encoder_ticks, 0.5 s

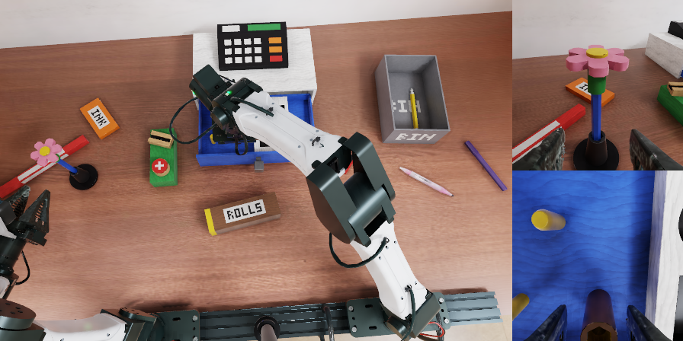R joints 37 138 115 -55 8 38, 421 53 51, 26 1 -97, -1 -100 -1, 37. L joints 66 99 35 19 79 44, 272 456 140, 95 -27 -14, -28 -96 2, 38. Camera 72 30 786, 32 -2 -95, -7 -100 0
2474,3615,3358,1427,2145,2481,37,2796,3179,2450,2264,2946,2549,38

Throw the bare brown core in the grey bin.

2474,3615,3358,1426,2145,2481,0,2796,3179,2450,2269,2946,2542,40
